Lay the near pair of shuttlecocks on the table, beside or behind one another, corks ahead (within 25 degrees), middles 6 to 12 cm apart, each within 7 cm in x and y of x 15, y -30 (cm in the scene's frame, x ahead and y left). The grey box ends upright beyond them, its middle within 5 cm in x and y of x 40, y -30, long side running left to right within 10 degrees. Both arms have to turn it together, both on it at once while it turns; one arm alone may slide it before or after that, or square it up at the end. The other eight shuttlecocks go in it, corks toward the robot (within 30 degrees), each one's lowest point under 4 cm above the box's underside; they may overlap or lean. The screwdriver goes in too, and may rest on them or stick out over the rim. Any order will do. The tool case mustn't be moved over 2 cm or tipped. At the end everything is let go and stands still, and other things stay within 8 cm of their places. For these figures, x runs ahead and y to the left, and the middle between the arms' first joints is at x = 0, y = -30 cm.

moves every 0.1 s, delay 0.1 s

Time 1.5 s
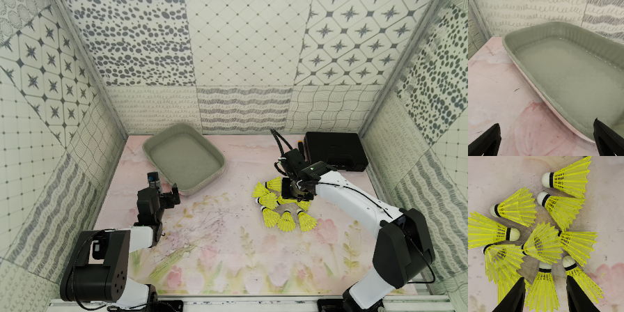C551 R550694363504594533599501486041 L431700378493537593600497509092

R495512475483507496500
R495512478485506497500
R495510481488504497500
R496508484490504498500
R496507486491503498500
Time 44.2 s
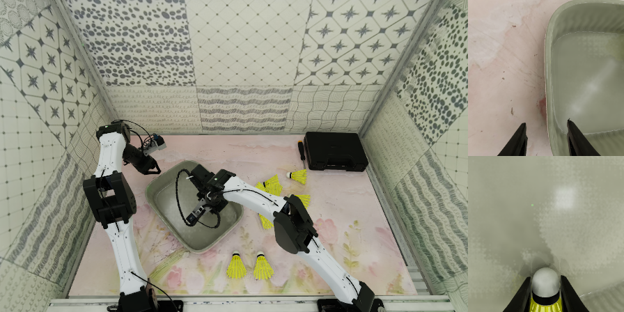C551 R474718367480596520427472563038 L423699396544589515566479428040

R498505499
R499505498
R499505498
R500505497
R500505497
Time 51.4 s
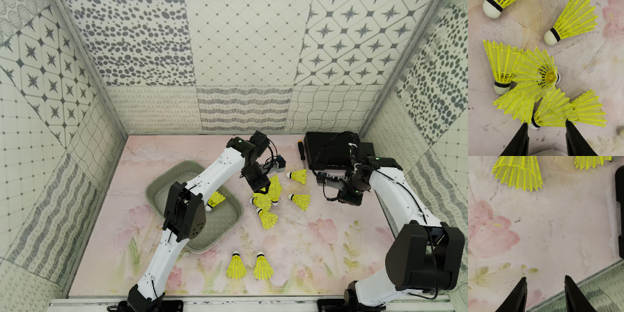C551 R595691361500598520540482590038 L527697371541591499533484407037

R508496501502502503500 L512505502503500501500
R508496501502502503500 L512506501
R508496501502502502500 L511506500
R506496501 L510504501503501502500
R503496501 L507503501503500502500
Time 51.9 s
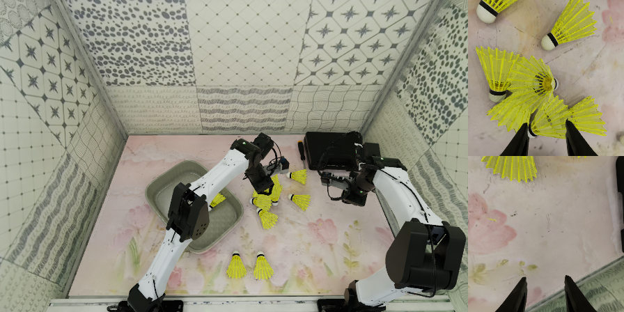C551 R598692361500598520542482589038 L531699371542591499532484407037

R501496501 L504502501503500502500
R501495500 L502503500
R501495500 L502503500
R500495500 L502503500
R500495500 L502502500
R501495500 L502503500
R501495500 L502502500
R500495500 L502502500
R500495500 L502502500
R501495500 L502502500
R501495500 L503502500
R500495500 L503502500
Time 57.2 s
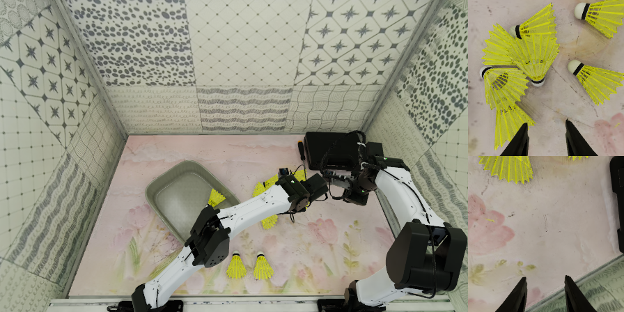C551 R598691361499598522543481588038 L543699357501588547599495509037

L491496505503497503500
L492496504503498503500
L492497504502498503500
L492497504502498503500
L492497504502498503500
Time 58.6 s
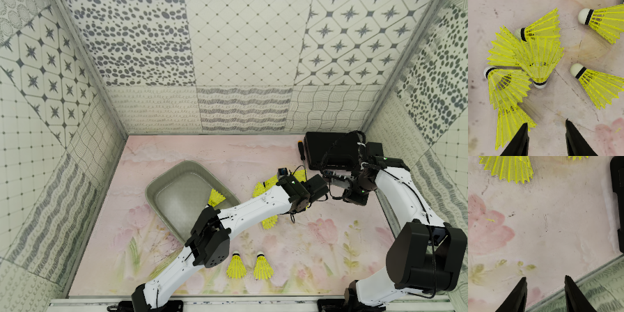C551 R598691361499598521543481588038 L542698358498587549599496511037

L496498501
L498498502
L499497502
L499497502
L499498502
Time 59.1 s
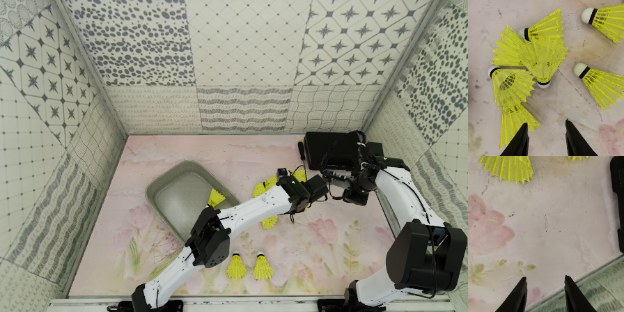C551 R598691361499598521543481588038 L541698358497587549599497511037

L499499502
L499499502
L499499502
L499499502
L497511509
L495524517
L496528518
L496528524
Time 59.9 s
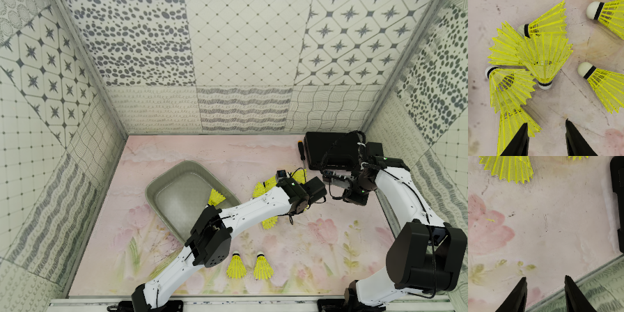C551 R598691361499598521543481588038 L539705359494588547599500512037

L500528528503501497500
L502525521502502497500
L504524519502502497500
L507524518501502497500
L506525516
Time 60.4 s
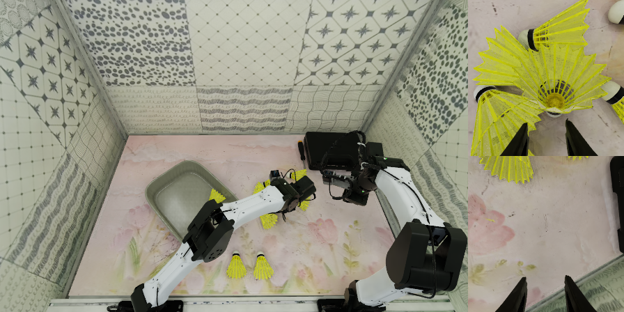C551 R598691361499598521543481588038 L538712367496587550599498512037

L504526514
L503521511
L502518508
L503513505
L502510503
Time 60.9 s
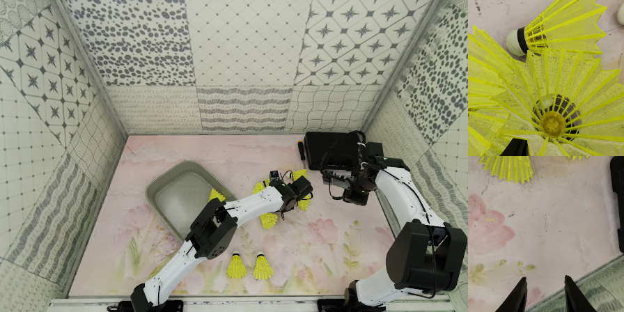C551 R598691361499598521543481588038 L538718371496586551599497512037

L502508502498501500480
L501508501498501500480
L501508501498501500489
L502506501499501499493
L501506501498501499493
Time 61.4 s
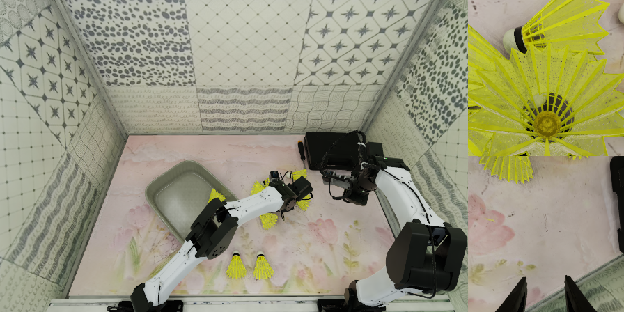C551 R598691361499598521543481588038 L538719371496586551599498512025

L501506501498501499493
L507492499499501498490
L513477498500502497490
L520461496505502492490
L522452495508501487490
L524445490510501485490
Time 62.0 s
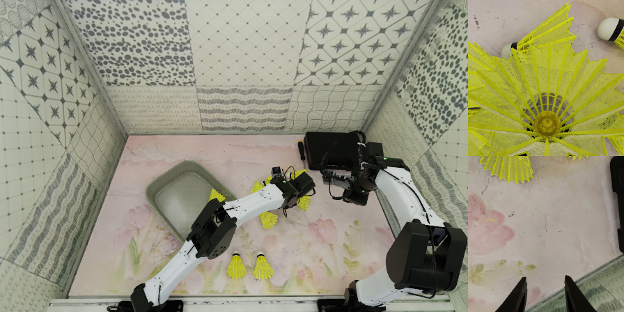C551 R598691361499598521543481588038 L541714371499585553599494511025

L529428492513500482490
L525433498512499483490
L516449502509499487490
L508466505506499491490
L505476505504499494490
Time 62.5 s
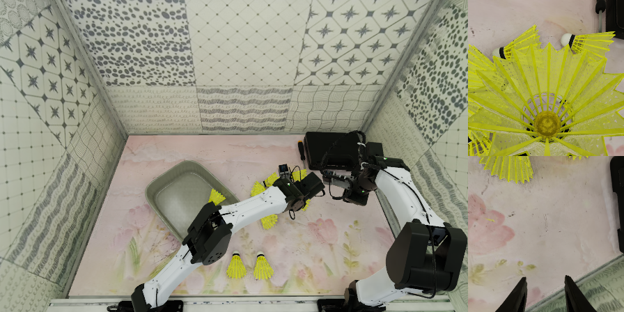C551 R598691361499598521543481588038 L547701368509580559598482509025

L504478504504499494490
L504478504504499494490
L504478504503499494490
L504479504503499494490
L504479503503499495490
L504479503503499495490
L504478504503499495490
L503479503503500495490
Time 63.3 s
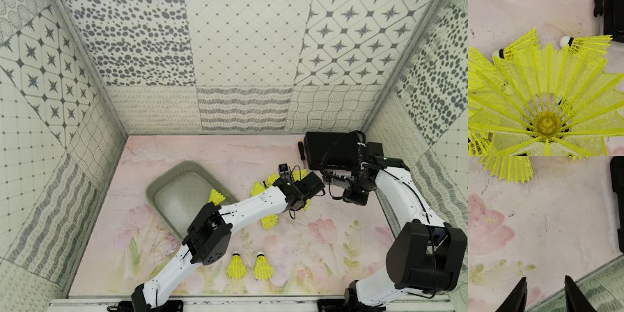C551 R598691361499598521543481588038 L548701368509580560598481510025

L503480503503500495490
L503482503503500495490
L503482503503500495490
L503481503503500495490
L503480503503500495490
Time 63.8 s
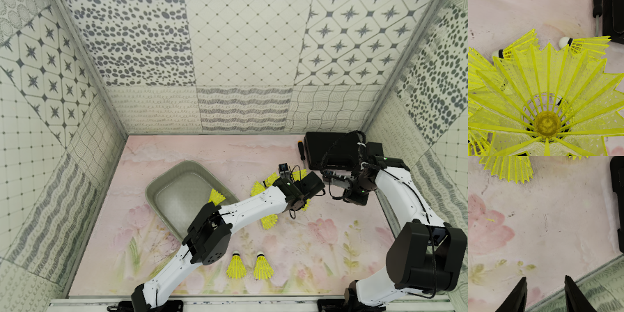C551 R598691361499598521543481588038 L548701368509580560598481510025

L503480503503500495490
L503480503503500495490
L503480503503500495490
L502481502502500496490
L501484502502500497490
L501491501
L501496501
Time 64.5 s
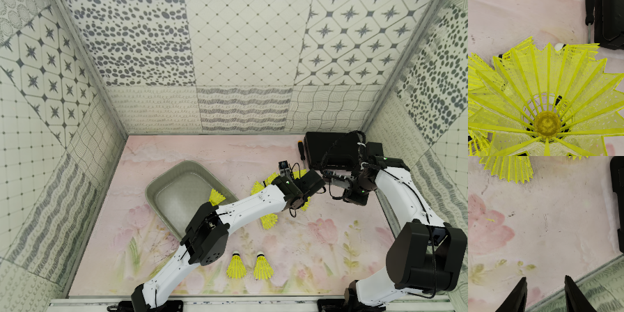C551 R598691361499598521543481588038 L548697369512578561597478509025

L501497501
L501497501
L486498502499502502490
L471498503497505504490
L459498503496508506490
L472494506497507503490
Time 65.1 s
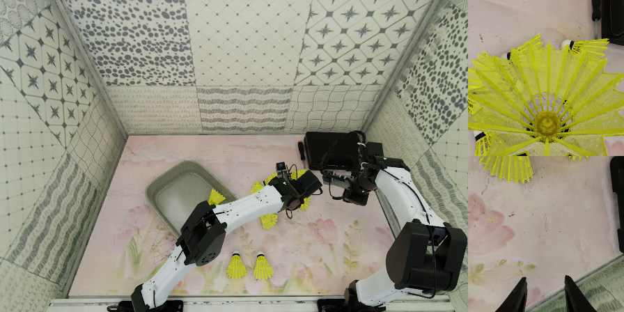C551 R598691361499598521543481588038 L540698368509580559598484507025

L474494507496509503490
L475500503494513504490
L465507498491515508490
L474505497492513506490
L472501501493514506490
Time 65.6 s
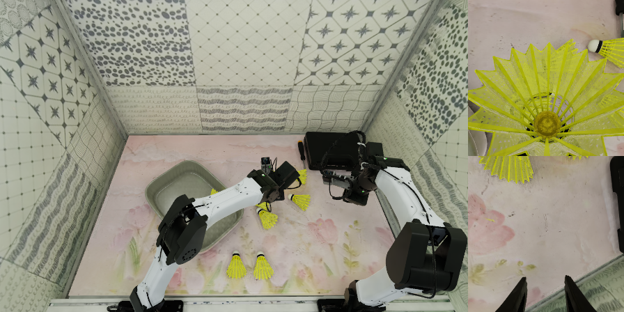C551 R598691361499598521543481588038 L526696371508584554600491500025

L469503498491516507490
L465506496490518508490
L461505497489519509490
L459505497488520509490
L464506494488520509490
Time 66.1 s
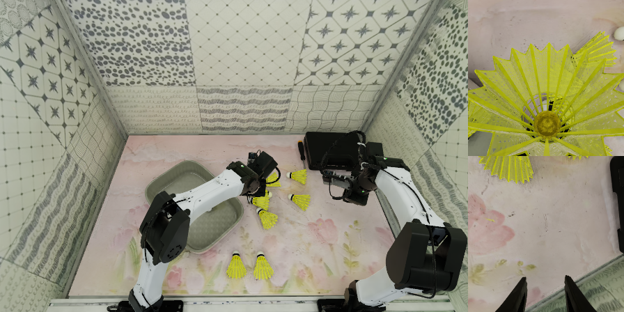C551 R598691361499598521543481588038 L511695373508588546599499485025

L463507493487521509490
L462508492486522509490
L465508491486521507490
L463507491486521507490
L462506490486522506490
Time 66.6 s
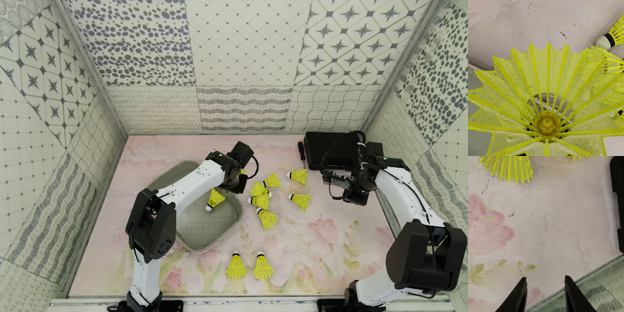C551 R598691361499598521543481588038 L495696374506594535594507466025

L464506490486521505490
L462506490486521505490
L461506490486521504490
L461505490486522503490
L461507491487521502490
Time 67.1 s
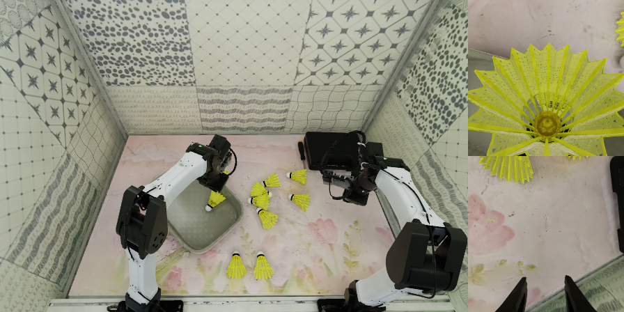C551 R598691361499598521543481588038 L477697375503597522584509447025

L462509492487521501490
L463512492487520501490
L474512492489517500490
L484525492489514499490
L492539492490513498490
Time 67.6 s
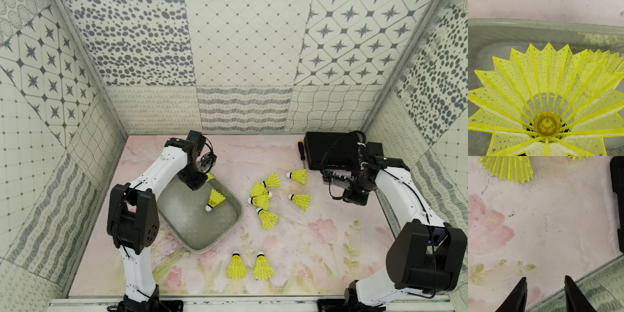C551 R598691361499598521543481588038 L461698376501599514574509433025

L496547492489511498490
L500552495491508497490
L504552499493505496490
L507544500495503496490
L508536500496502496490
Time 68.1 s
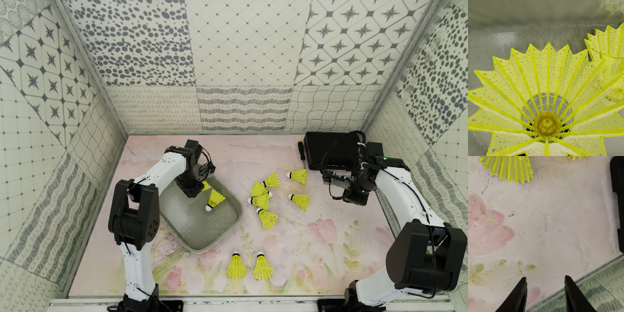C551 R598691361499598521543481588038 L458712374500600508568506427025

L507527500496501496490
L507523498496501496490
L506520496495501496514
L506519494494501496513
L505518493493501496510
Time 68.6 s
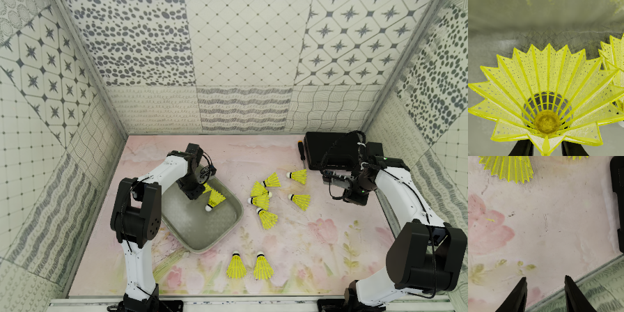C551 R598691361499598521543481588038 L459715376501599511568507427036

L505517492493501497500
L505517492492501497500
L505517492492501497500
L504502491493501497500
L504486491493501496500
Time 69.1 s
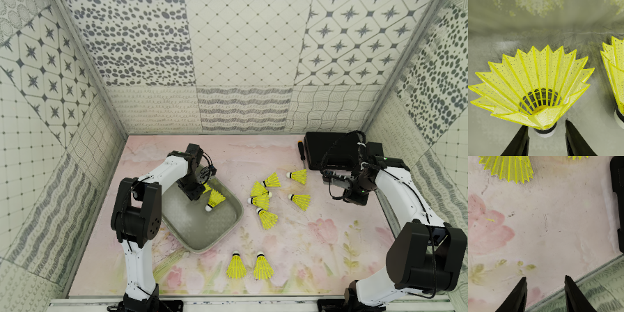C551 R598691361499598521543481588038 L459716376501599511568507427036

L503474491493501496500
R488503504499501501500 L498464495495501493500
R476505508498502502500 L492459496496500491500
R466507512497503502500 L487457496496500489500
R474509509497504502500 L492468494496501490500
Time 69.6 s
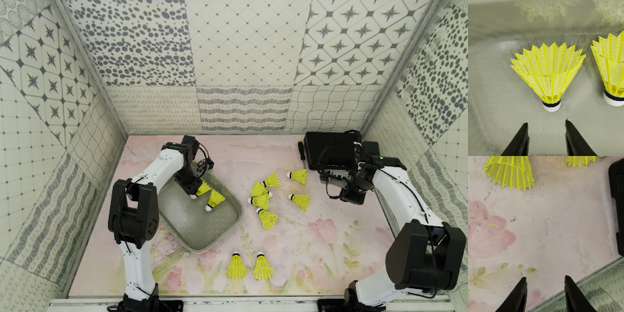C551 R593690363498597522542481589038 L455703378504599511569505428036

R474513508495506502500 L488479498496502489506
R472514509495508503500 L482487502495503487506
R464515513494508503500 L474488509496503485500
R470513510495507503500 L480493509496502487500
R471513509495508502505 L482504508495504487500
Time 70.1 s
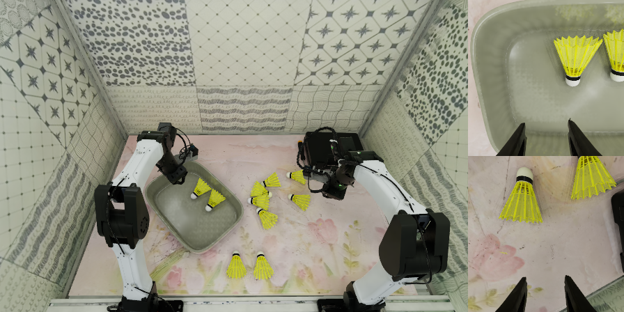C551 R579693368495598519545485588038 L443692383513598517571503430042

R470514509495509502505 L484512508493505486500
R466515511494509502500 L481512512494505484500
R469515509494507502500 L482510511495503485500
R476517506494507502500 L487511508496503486500
R482517505495507501500 L495513505496504487500
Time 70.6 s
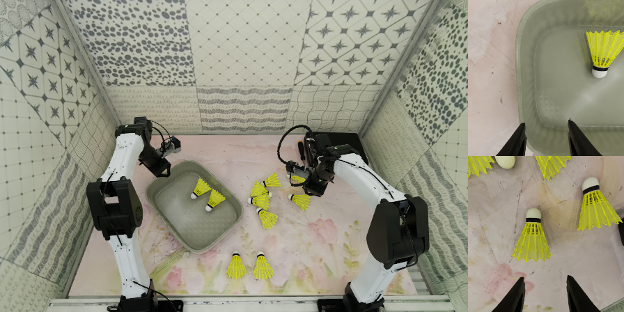C551 R567696372494598516550489586042 L431693389521596517571497429042

R484518504495506501500 L499514506495505488500
R484517504496504501500 L501515506495504488500
R487515504497504501500 L500515504495503489500
R489513505497503501500 L500514501495502490500
R489513505498503501500 L502513500495502490500
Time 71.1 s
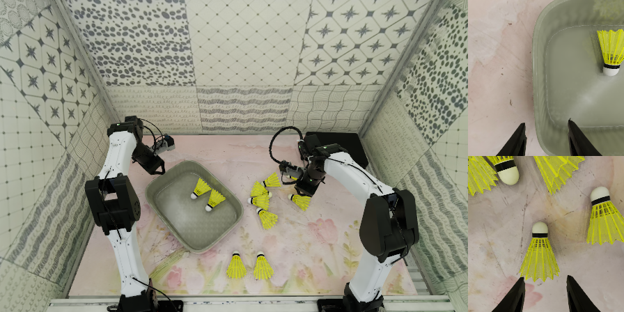C551 R563699373493599513554493584042 L427694392526595516569494427042

R489513505498502500500 L503512502496502490500
R489514503497502500500 L503513501495502490500
R490513504497502500500 L503514501495502490500
R493512504498502500500 L505513500495501491500
R496510502 L507513498495501491500
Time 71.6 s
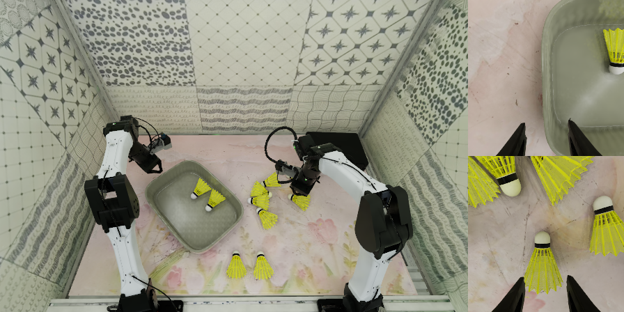C551 R560701374493599512555493583042 L424695395528594517568493427042

R497510501 L509511497495501492500
R498510501 L509511497495501492500
R498510501 L509511497495501492500
R498510500 L509511497495501492500
R498510500 L508511497495501492500
R498510500 L508511497495501492500
R498510500 L508511498495501492500
R498510500 L509512498495501492500
R498509500 L509512498495501492500
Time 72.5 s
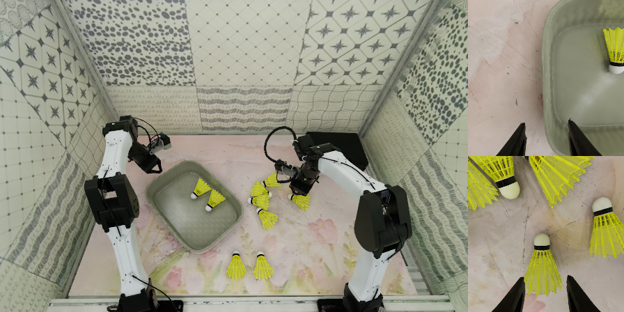C551 R559701374493599513555493583042 L424695394528594517568493427042

R498508500 L509513497495501492500
R498508500 L509513497495501492500
R498508500 L509512497495501492500
R498508500 L509513497495501492500
R499507500 L509513497495501492500
R500503500 L509513497495501492500
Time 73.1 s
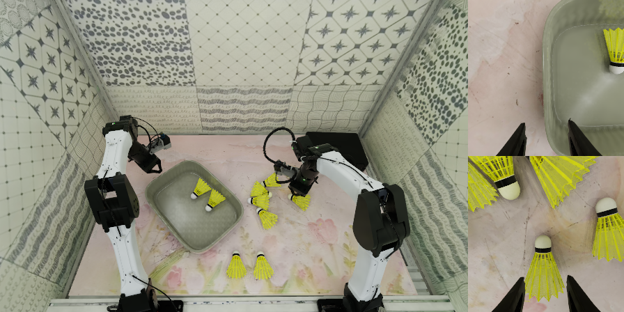C551 R559703374493599511556494583042 L424695394528594517568493427042

L509513497495501492500
L509513497495501492500
L507511497496501493500
L505506498497501495500
L503500499499500497500
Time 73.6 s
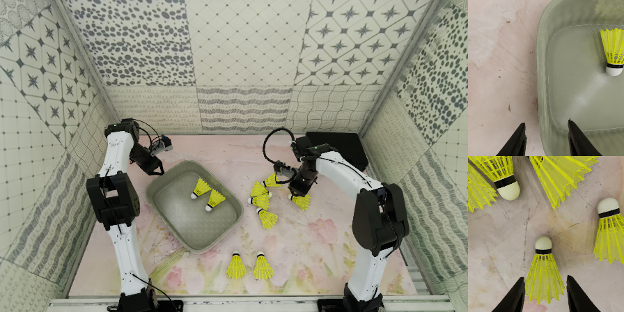C551 R559703374493599511556494583042 L426699394534593513567486427042

L502497499
L502498499
L501498499
L501498499
R500515498501500502500 L501498499
R499530496502501503500 L501498499
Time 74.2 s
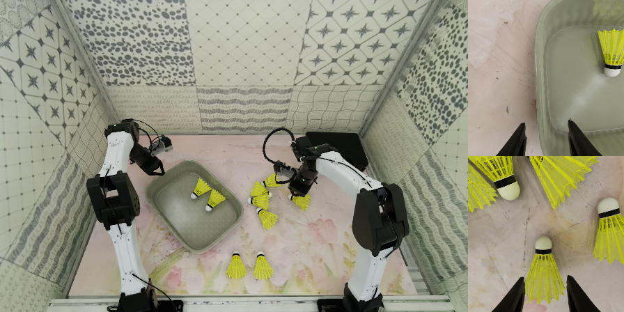C551 R559703375493599512556494583042 L426698394534593513566485427042

R499530495501501503500 L501498499
R497526501503501504500 L501498499
R494522511505500505500
R493523510504500504500
R494524506501500503500
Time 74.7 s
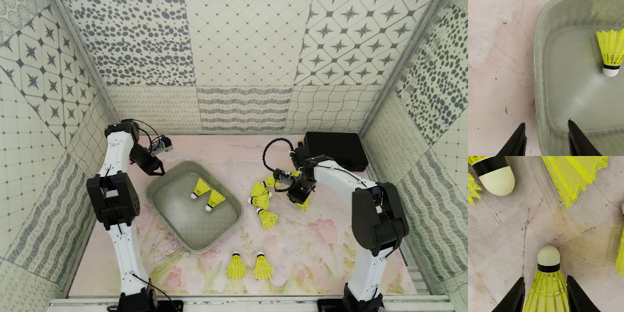C551 R559715374492599513556494582042 L427698394535593512566485427042

R495519504
R496515503
R497510501
R497508499
R498506497499500502475
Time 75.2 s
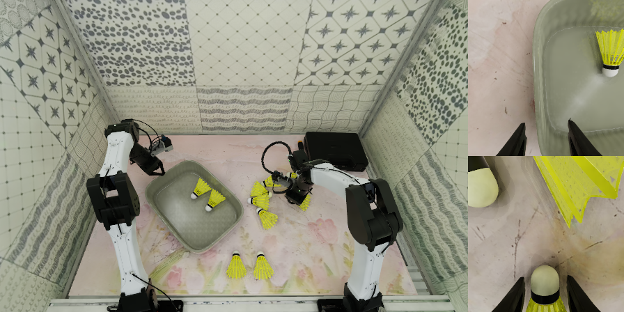C551 R558719376492599515557493582042 L427698394535593512566484427042

R498505496499500502475
R498506495498500502486
R498506495498500502487
R498505495498500502487
R487492494
R476479492
R463463491
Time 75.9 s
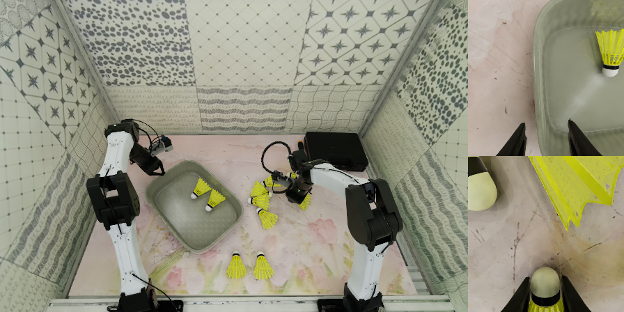C551 R556718375492599514557493582031 L427698394535593512566484427042

R456450491
R458444490
R462443487
R479461487497503499490
R495481487496503498490
